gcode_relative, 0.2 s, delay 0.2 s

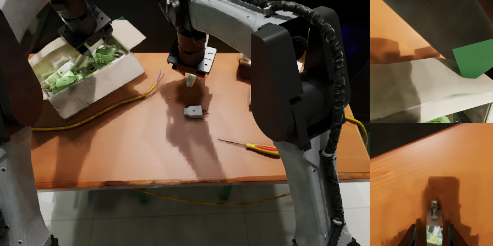R 452 -40 27, 17 -5 -98, -35 -94 -2, 39. L 501 194 76, 20 -3 -98, 67 -73 16, 50. Camera 28 3 564, 46 -3 -89, -4 -100 1

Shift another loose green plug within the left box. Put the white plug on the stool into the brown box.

T1 G91 G1 X0.3 Y0.0 Z-0.1 A0.0 B0.0 C0.0 S38.9
T2 G91 G1 X-0.1 Y-0.1 Z-0.4 A0.0 B0.0 C0.0 S50.8
